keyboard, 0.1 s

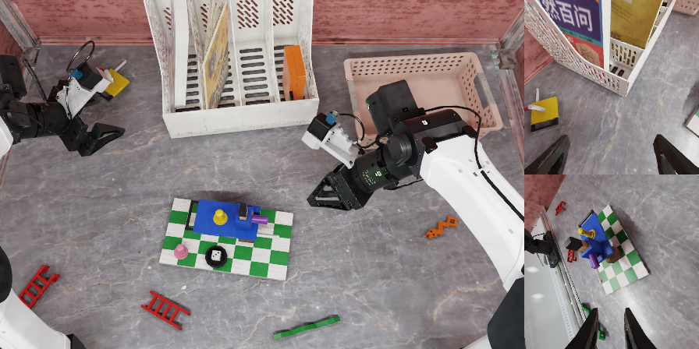R 89 681 275, -69 72 -8, 49 54 69, 25. L -298 702 446, 58 66 48, 60 6 -80, 83. Camera 847, -1 91 42, 100 1 0

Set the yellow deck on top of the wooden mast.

L> a15 f13 w18 i1 q2 l1 z8
